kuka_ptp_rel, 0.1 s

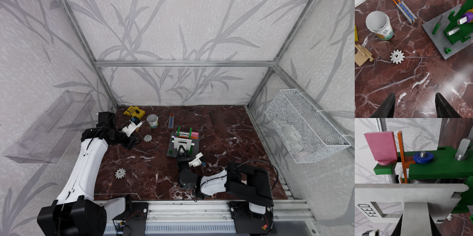R joints 74 113 43 69 67 92, 264 35 158, 100 10 0, 0 1 -100, 25. L joints 9 74 67 -59 26 43, 298 276 210, 44 -38 -82, -65 -76 1, 54. Camera -51 61 800, 64 -1 -77, -1 -100 0

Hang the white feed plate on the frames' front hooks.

R: PTP_REL {A1 -0.39, A2 -0.16, A3 -0.31, A4 -0.34, A5 -0.35, A6 0.14}
R: GRIP(13.7)
L: PTP_REL {A1 0.04, A2 0.10, A3 0.20, A4 -0.10, A5 0.00, A6 0.05}
L: GRIP(54.6)
